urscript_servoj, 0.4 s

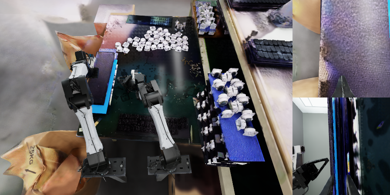R joints 16 163 96 57 -42 82, 565 115 52, 52 84 -13, -6 -12 -99, 22. L joints 14 145 117 -35 9 17, 582 278 92, 48 -4 -87, -10 -99 -1, 0. Camera -120 -46 963, 51 -2 -86, -4 -100 0
servoj([0.2745, 2.8446, 1.6676, 0.9949, -0.7367, 1.4352]) # right
rq_move(195) # right
servoj([0.2481, 2.5320, 2.0482, -0.6050, 0.1610, 0.3042]) # left
rq_move(255) # left

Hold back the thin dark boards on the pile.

servoj([0.3008, 2.8863, 1.7062, 1.0557, -0.7132, 1.4523]) # right
rq_move(198) # right
servoj([0.2547, 2.5624, 2.0299, -0.5626, 0.1821, 0.3181]) # left
